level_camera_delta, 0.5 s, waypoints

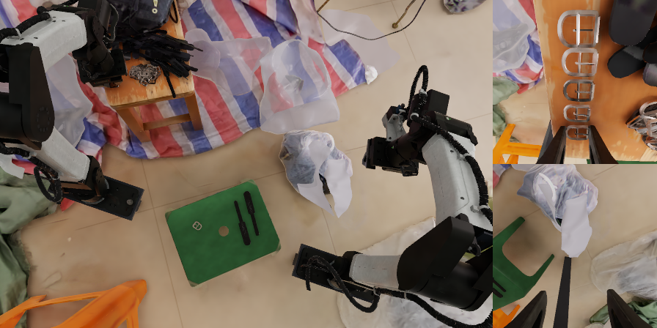R 387 777 167, 0 100 -1, 99 0 -14, 58. L -266 833 375, -1 100 -2, 97 1 26, 22. Camera 1239, 9 98 20, 100 -9 0

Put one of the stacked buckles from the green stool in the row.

R500500500500500500501 L499500501500503499511
